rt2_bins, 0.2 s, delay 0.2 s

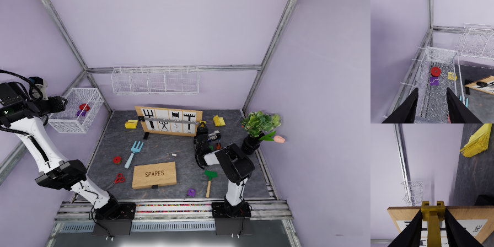R 448 -177 174, 99 -14 0, 0 1 -100, 38. L 388 525 437, 85 15 -50, 17 -99 -1, 50. Camera -120 -66 886, 63 0 -77, -1 -100 -1

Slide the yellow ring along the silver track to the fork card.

0 128 129 128 128 128 128 159 128 128 128 128 128 128 119
